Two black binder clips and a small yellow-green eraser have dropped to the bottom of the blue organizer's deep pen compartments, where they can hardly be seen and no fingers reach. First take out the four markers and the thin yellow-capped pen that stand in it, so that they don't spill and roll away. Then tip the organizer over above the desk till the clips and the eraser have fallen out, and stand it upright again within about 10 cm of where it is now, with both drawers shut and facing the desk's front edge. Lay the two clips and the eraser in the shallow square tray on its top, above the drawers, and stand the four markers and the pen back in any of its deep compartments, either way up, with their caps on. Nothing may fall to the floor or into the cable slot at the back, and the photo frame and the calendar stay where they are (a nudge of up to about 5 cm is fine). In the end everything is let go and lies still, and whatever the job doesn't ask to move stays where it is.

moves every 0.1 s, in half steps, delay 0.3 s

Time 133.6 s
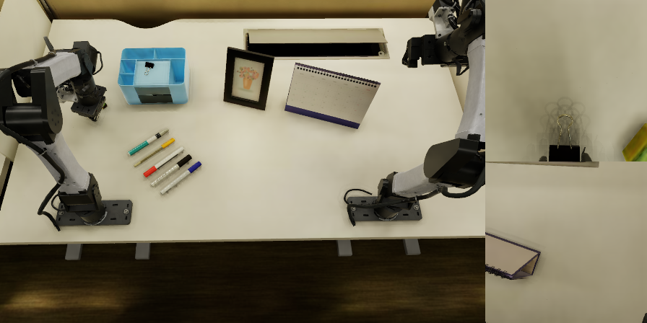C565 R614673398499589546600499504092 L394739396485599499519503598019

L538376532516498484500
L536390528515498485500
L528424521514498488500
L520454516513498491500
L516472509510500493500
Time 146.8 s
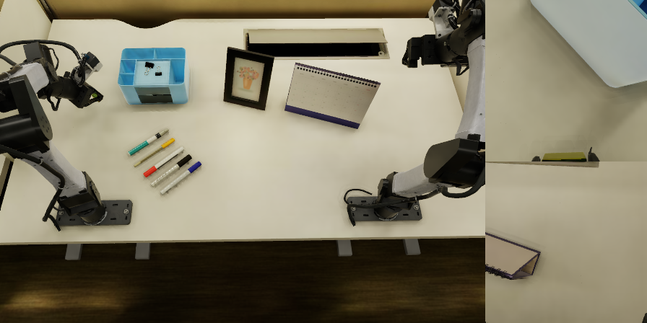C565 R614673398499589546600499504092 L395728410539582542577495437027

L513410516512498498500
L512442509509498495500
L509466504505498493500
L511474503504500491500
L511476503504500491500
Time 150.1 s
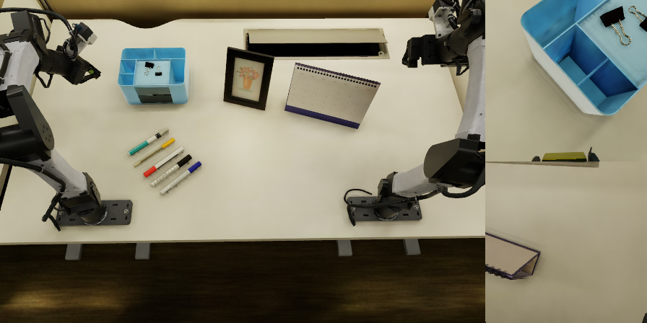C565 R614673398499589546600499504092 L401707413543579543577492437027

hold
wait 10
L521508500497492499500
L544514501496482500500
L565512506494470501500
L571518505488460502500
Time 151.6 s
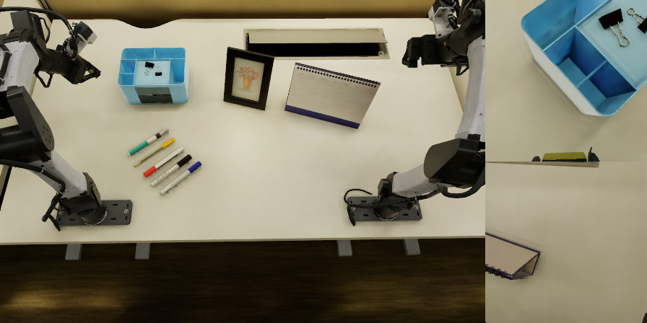C565 R614673398499589546600499504092 L401706414543579544578493437027

L546520505485460501500
L539524509486454503500
L541520517487452505500
L543518516489454506500
L544514522490452507500
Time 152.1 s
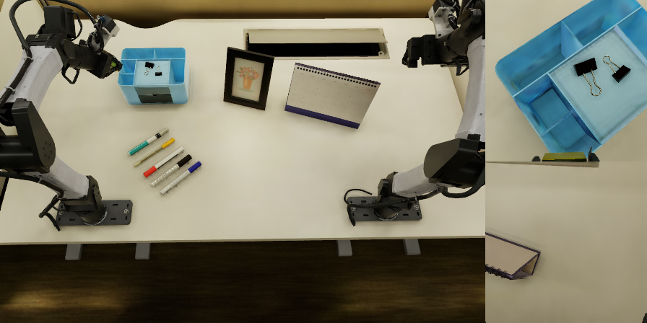C565 R614673398499589546600499504092 L417703417537578551584495446027

L543508533493450508500
L542506539495452507500
L527538529493456508500
L516564516492460511500
L501580511492470511500
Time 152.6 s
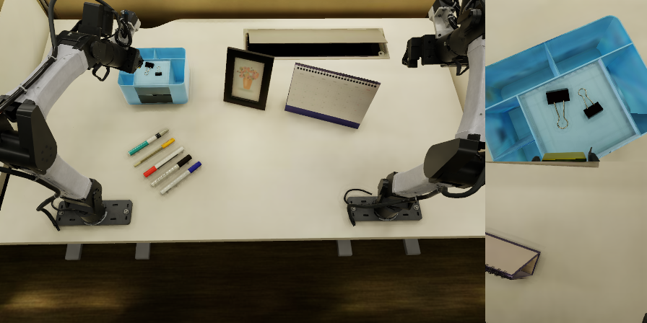C565 R614673398499589546600499504092 L432702419525580554593495464027

L489590501490478510500
L478600494488484511500
L482600492488488511500
L484586491490492510500
L484574491490494510500
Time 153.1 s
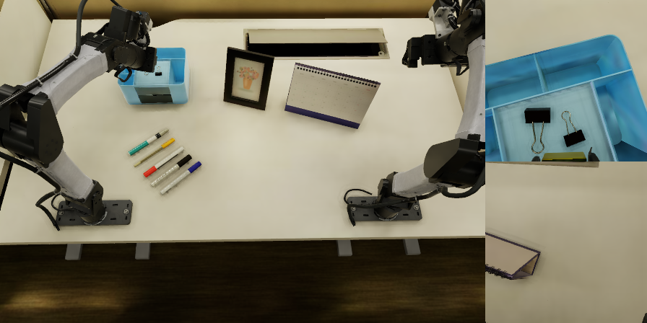C565 R614673398499589546600499504092 L439707422516580558598496478027

L484560491490494510500
L485554492490494510500
L485550492490496510514
L485550492490496510512
L485550492490496510506
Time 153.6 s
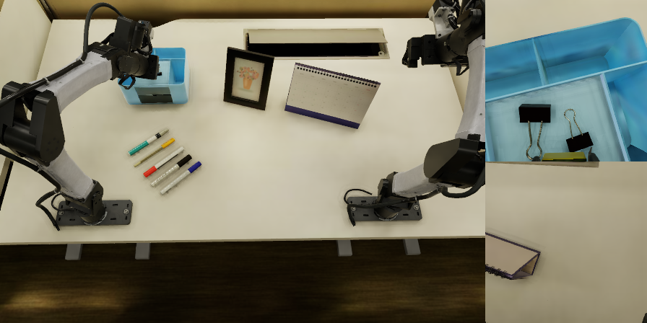C565 R614673398499589546600499504092 L438714421515580558598496480027

L485550492490496510500
L485550492490496510500
L485550492490496510500
L487514500494496506500
L492466511503496501500
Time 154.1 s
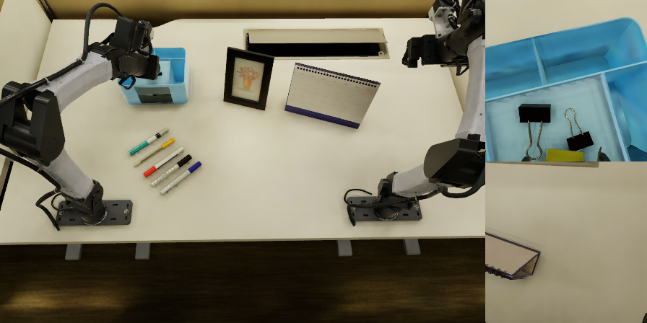C565 R614673398499589546600499504092 L438714421514581557598496481039

L498422505501504502500
L504388503501510502500
L516406491495520503500
L525442475485530506500
L531468461478536510500
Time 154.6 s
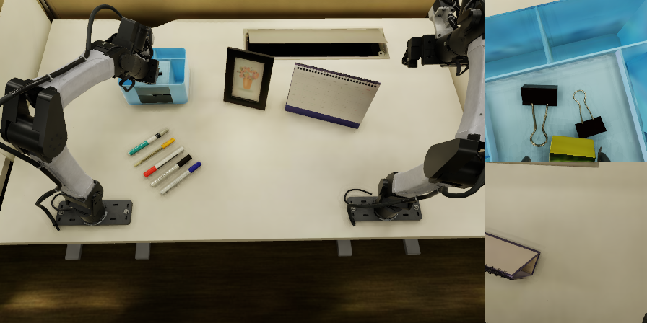C565 R614673398499589546600499504092 L436715419510586550598500481039

L538478457475540509500
L539484454473540510500
L537482455473540510500
L537482455473540510500
L536482453473540510500
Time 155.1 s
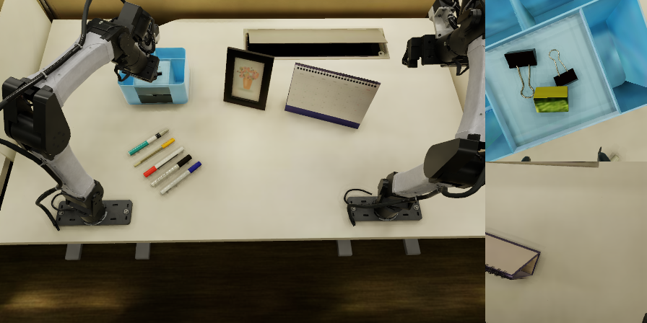C565 R614673398499589546600499504092 L438709410508595532594504465039

L537484450473538508495
L537486450473538508495
L535488456474536507500
L534490461476532506500
L529490469480526504500
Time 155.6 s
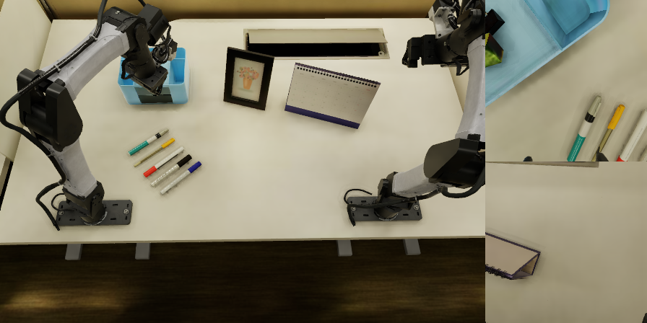C565 R614673398499589546600499504092 L443708398500600506582503443036

L523496479487518500500
L517502486492512498500
L512504489494510497500
L511506487494508497500
L508512485492508498500
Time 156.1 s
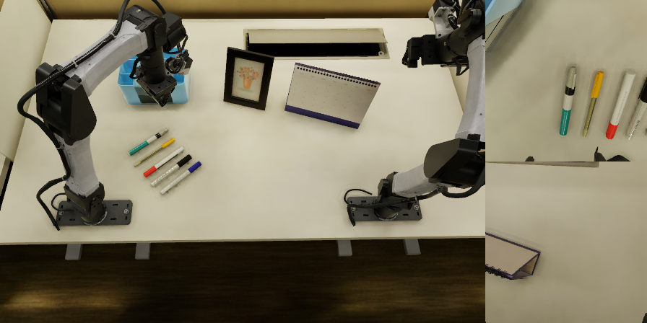C565 R614673398499589546600499504092 L447709390492599491572500430035

L506516481488506499500
L506518481488506499500
L507514483490506499500
L506510485492504498500
L506506490494504497500
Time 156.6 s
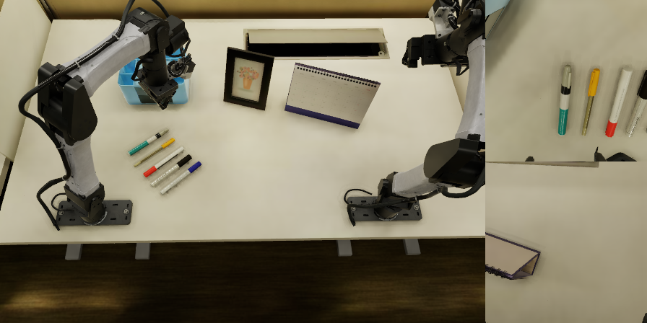C565 R614673398499589546600499504092 L448710389491599490569499428035

L505504493495502496500
L505504493495502496500
L505504493495502496500
L506502494495502496500
L506502494495502496500
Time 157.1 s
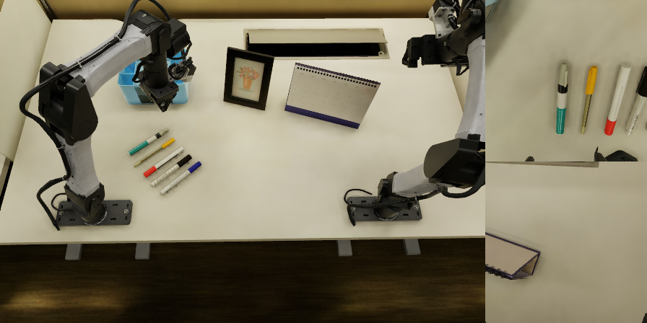C565 R614673398499589546600499504092 L448711388490599488568498427035

L506502494495502496500
L506502494495502496500
L506502494495502496500
L504502495
L504502498
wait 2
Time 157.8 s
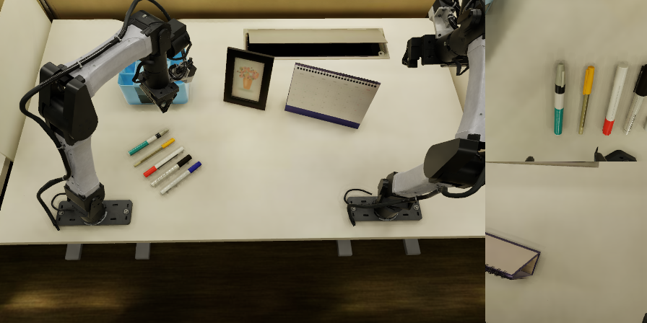C565 R614673398499589546600499504092 L449711387491599487568496427035

hold
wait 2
L494528501501502506500
L491558500501504511500
L487562498500506513500
L485566494499508514500
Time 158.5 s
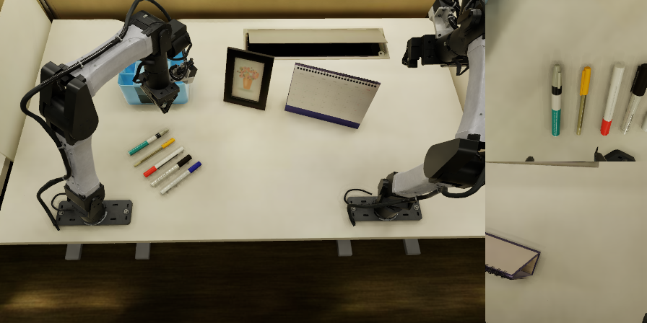C565 R614673398499589546600499504092 L449712387492599486567495426035

L487572498501508515500
L484582495501508515500
L481586490500508513500
L479582486501506511500
L480560488500504509500
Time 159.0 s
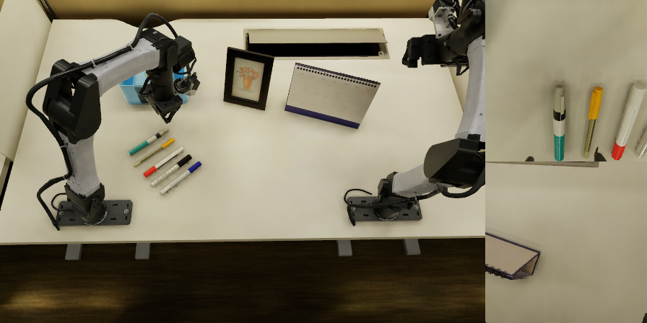C565 R614673398499589546600499504092 L449726387488598485566497425035

L483542489500502509500
L488526495503502505500
L490520499503502505500
L492516498
L492516498
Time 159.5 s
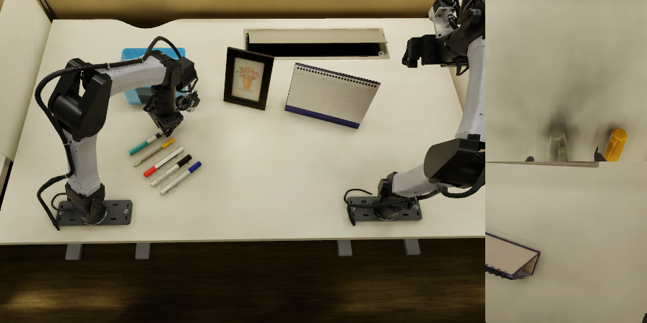C565 R614673398499589546600499504092 L446740384484597485564498423035

L492512498
L493506499
L494504501503502505495
L495504503505502504495
L495504503504502503494
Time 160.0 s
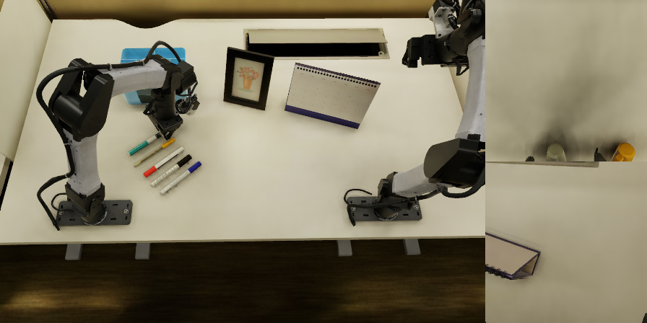C565 R614673398499589546600499504092 L445743384483597484564499423035

L494502501502502504494
L496502500502502504494
L496502500502502504494
L496500500502502504494
L496502500502502504494
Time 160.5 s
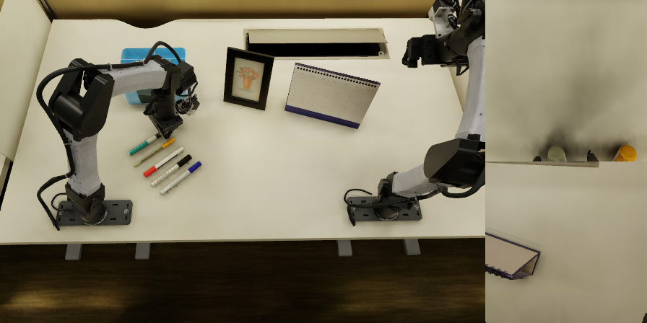C565 R614673398499589546600499504092 L445743384483597485564499423025

L496500500502502504494
L496500500502502504494
L494502501502500504495
L496502500502500504495
L496500500502502504495
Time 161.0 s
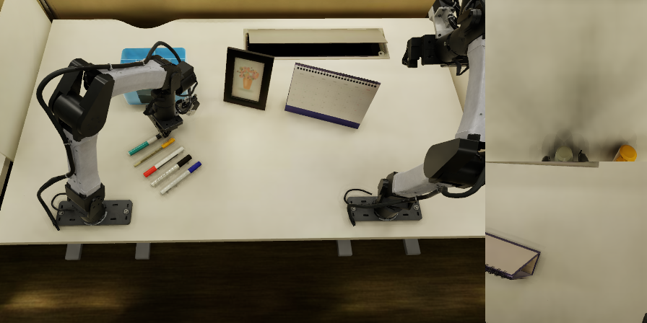C565 R614673398499589546600499504092 L445743384483597485564499423016

L496502500502500504507
L498484508505500502500
L500464513507500501500
L502434521512498498500
L507406530519496494500
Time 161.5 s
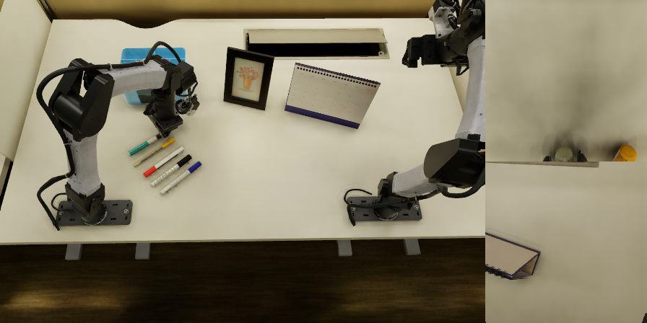C565 R614673398499589546600499504092 L445743384483597485564499423014

L504382541534488486500
L495368546542480482500
L488366545548472479500
L482374546550468480500
L482380542549466481500
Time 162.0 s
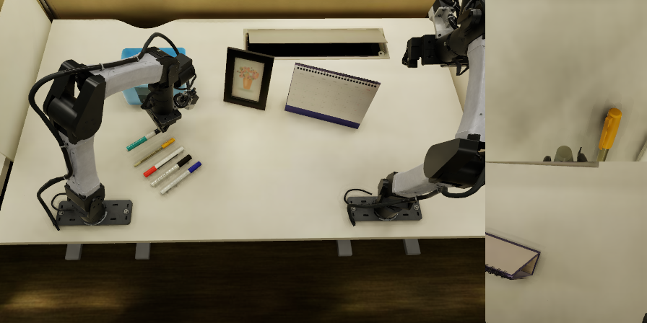C565 R614673398499589546600499504092 L446733385485598488565500424014

L481380540549466481500
L481378544549466481500
L480374547552464479500
L480378552552464479500
L478382553552464479500
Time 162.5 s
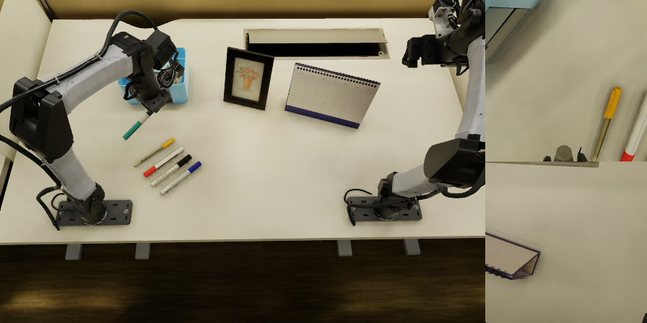C565 R614673398499589546600499504092 L443714389498599510576508436014

L478390560552464479500
L475396563550462480500
L475404571549462478500
L475412575549462478500
L476430581549462481500
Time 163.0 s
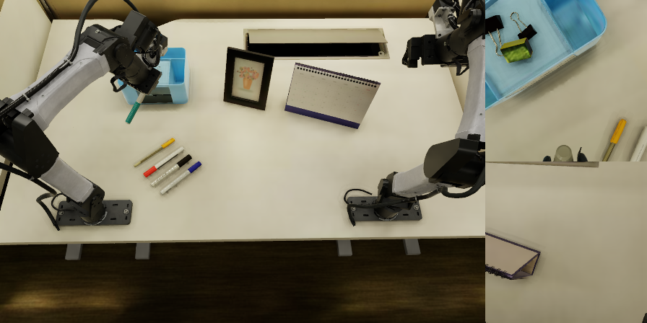C565 R614673398499589546600499504092 L442700396506594534587512452014

L474448582543462483500
L471470556530468488500
L471488556523470492500
L476496570525470491500
L479498566522472490500
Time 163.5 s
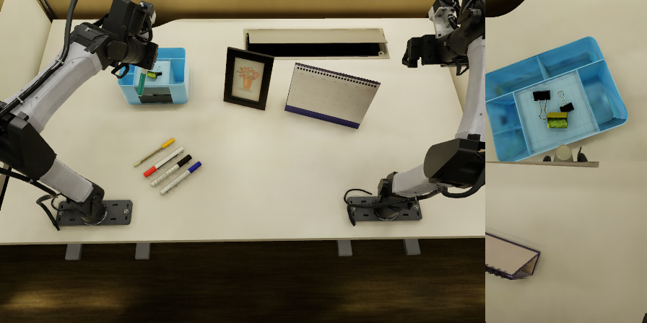C565 R614673398499589546600499504092 L442688413510577563596509474014

L474504566522470490500
L476496574527468487500
L475494559522472490500
L473496560520470491500
L475490568526470488500
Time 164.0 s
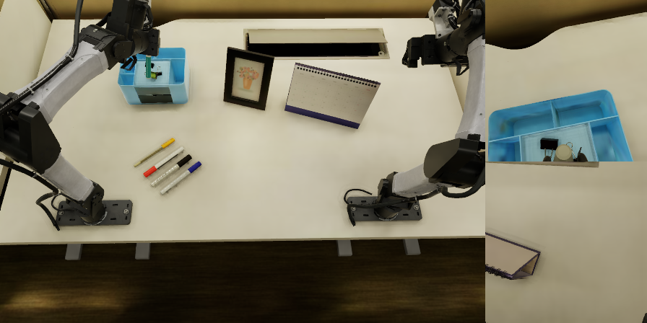C565 R614673398499589546600499504092 L442687427507563577599504488014

L475488559522472490500
L473486551520474491500
L475474550522476490500
L477466549522476490500
L477470533516480491500
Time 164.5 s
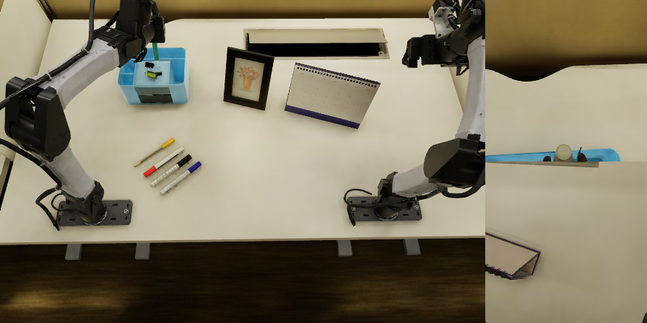C565 R614673398499589546600499504092 L442688440501551586600498500014

L479436520516490491500
L481402510519500492500
L484404509519500492500
L488422502515502494500
L490432499513500495500
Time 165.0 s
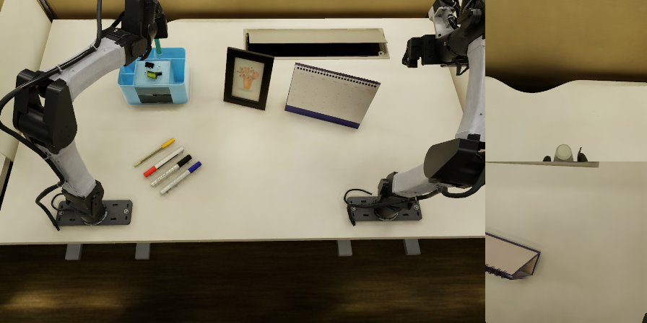C565 R614673398499589546600499504092 L441689446497546589600495506014

L487434498513498495500
L486432499515498494500
L486432499515496494500
L486432499515496494500
L486432499515496494500
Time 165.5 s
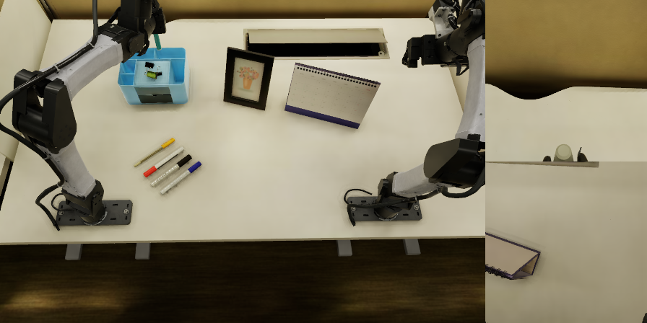C565 R614673398499589546600499504092 L441686447499545589600494504014

L486432499515496494500
L486432499516496496500
L486432499516496496500
L486432499513496495500
L486432499515496494500
L500500500500500500500
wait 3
L497496499
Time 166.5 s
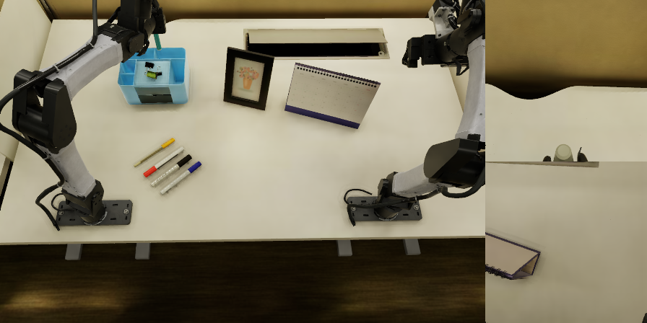C565 R614673398499589546600499504092 L441686447500546589600494504014

L498498501
L500500500
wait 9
L496518497503498505500
L497536495507496512500
L497566490505496513500
L501580488501498515500
L501574490498500513500
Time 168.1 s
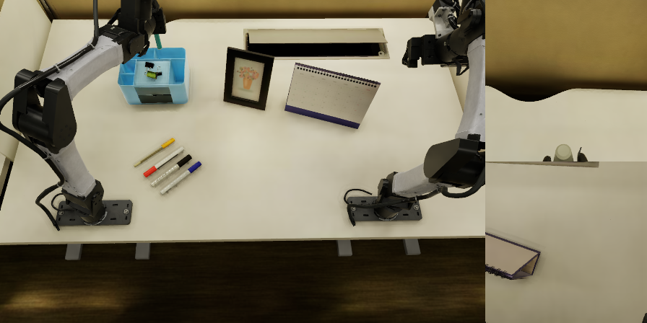C565 R614673398499589546600499504092 L441688448499543590600494504014

L500576491496500509500
L501574490
L504564491
L506566490
L505558493
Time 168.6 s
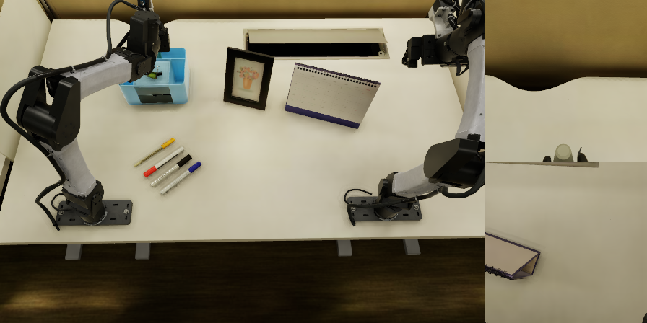C565 R614673398499589546600499504092 L440702446495541591600499506014

L505544493
L505536493
L506516494
L505506497
L505504497498502501514
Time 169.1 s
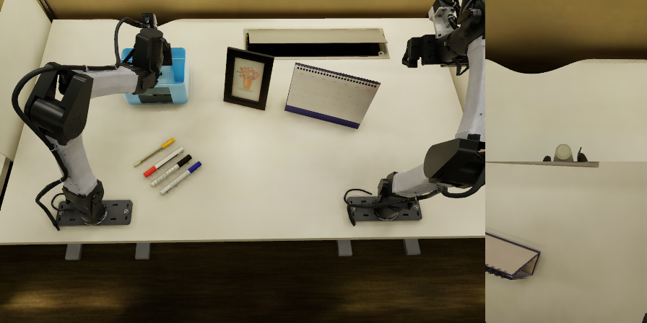C565 R614673398499589546600499504092 L440714445494542591600500506014

L505504497498502501514
L505504497498502501508
L505504497
L505504497
L505504497
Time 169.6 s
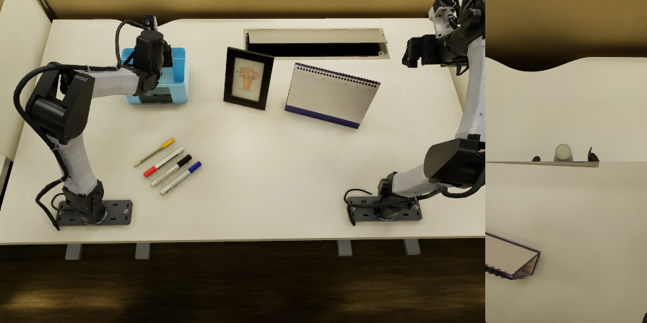C565 R614673398499589546600499504092 L440715445494541591600500507027

L507484483502502499500
L507462467
L510442442497506499500
L511410428497510499500
L513408441494516501500
L517428456486520503500
L519458467477524508500
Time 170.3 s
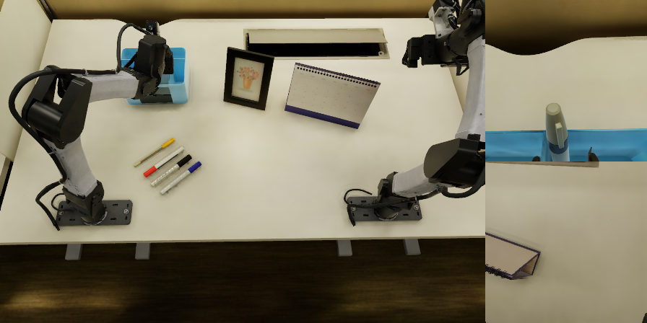C565 R614673398499589546600499504092 L441716438495548588600504503027

L528456476476528506500
L531444477480528504500
L533440477480528502500
L532446478480528502500
L532454478480528502500
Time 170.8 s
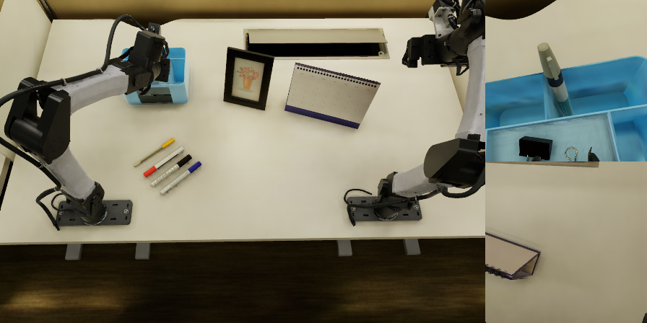C565 R614673398499589546600499504092 L441715426498568574599514490027

L532460478477530503500
L532468476473530505500
L533476477472530506500
L532480476472530506500
L532482471472528506500
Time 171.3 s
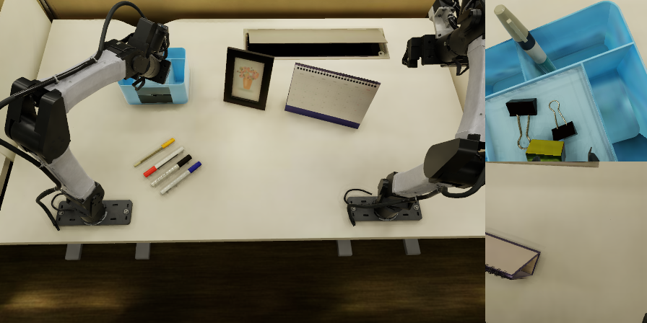C565 R614673398499589546600499504092 L443712418501583555594517472027

L531480469472528506500
L533482464472528506500
L533484460471528505500
L536486449469528505500
L538488443469526505500
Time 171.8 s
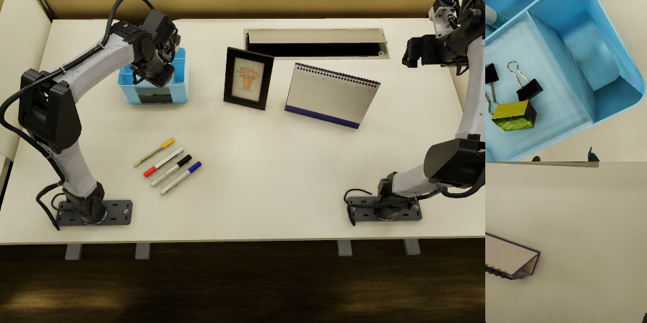C565 R614673398499589546600499504092 L445713410498595530586517452027

L538490436471526505500
L538492432471524505500
L531488456479516500500
L531490461483514498500
L526490461484512500500
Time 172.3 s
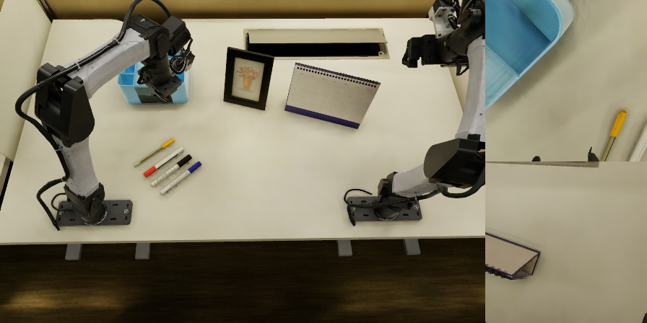C565 R614673398499589546600499504092 L449714396490599506574511434027

L528490455482512501500
L526490468486508499500
L521496480491506496500
L516502487494504494500
L513504486494504494500
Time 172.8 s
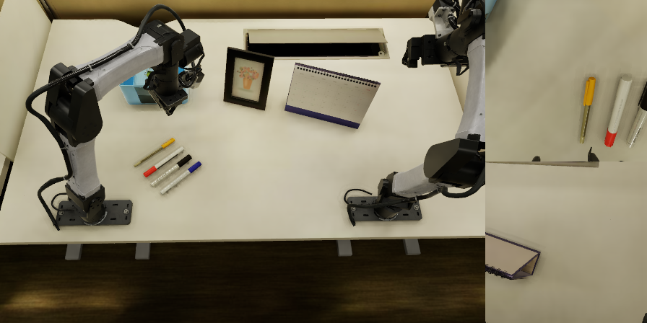C565 R614673398499589546600499504092 L452715386484598492567505426027

L508508482492502498500
L506512481492502498500
L506514481492502498500
L507514483492502498500
L508512485494502497500
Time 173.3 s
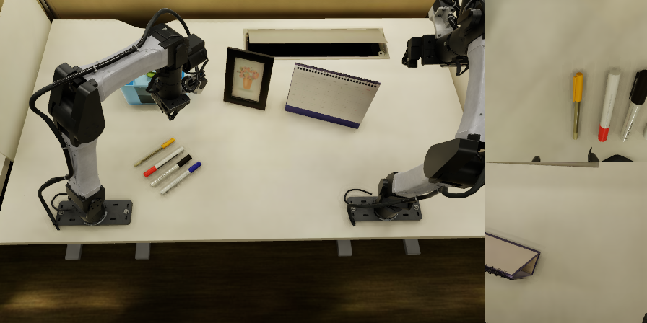C565 R614673398499589546600499504092 L453716383483598489565503424027

L508508489
L507504492
L506500494
L506500494
L506500494
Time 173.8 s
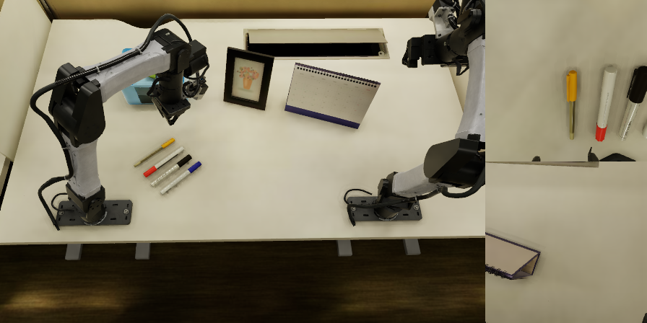C565 R614673398499589546600499504092 L453718381481597486563501423027

L506500494
L506500494
L507500496
L505500497
hold
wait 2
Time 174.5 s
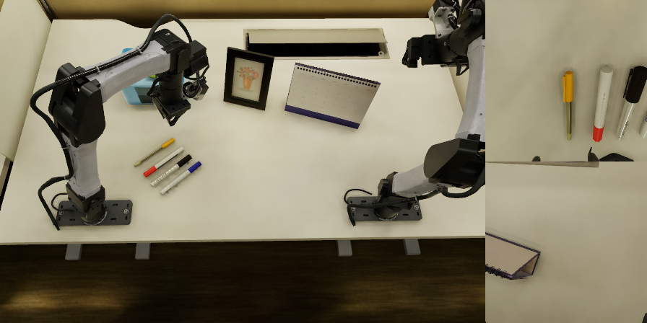C565 R614673398499589546600499504092 L454718381483597485564500423027

hold
L495528496502502499500
L491556491504502498500
L486550487
L483546486503504501500
L487550493505504497500
L486540491504504500500
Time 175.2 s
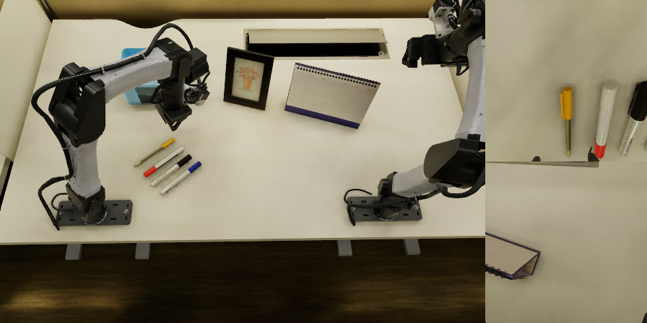C565 R614673398499589546600499504092 L454726380483597485563499422027

L487530493
L490528499
L490522499
L490510499
L494504501
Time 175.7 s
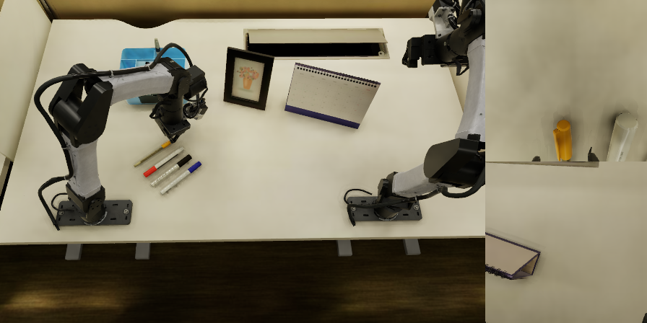C565 R614673398499589546600499504092 L452739377483597485562499421027

L496504505
L495504503503500501500
L495506503
L495504503
L496500505
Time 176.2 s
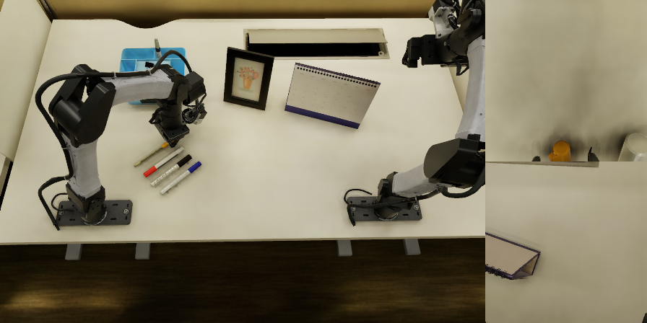C565 R614673398499589546600499504092 L451742376483598485562499421027

L495500503501500502495
L496500505501500502495
L496500505501500502494
L494500506502500504494
L494500506502500504494
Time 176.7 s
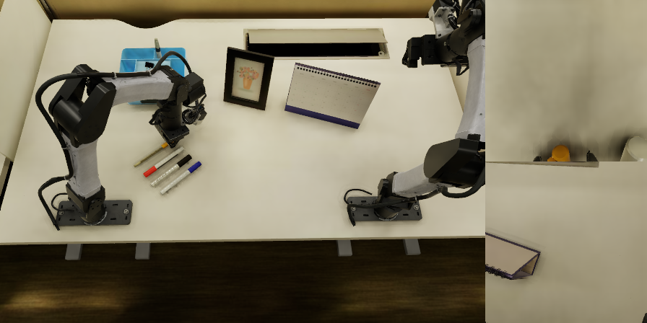C565 R614673398499589546600499504092 L451743376484598485561498421024

L494500506502500504494
L494500506502500504494
L494500506502500504495
L496500505502500504495
L496500505501500502495
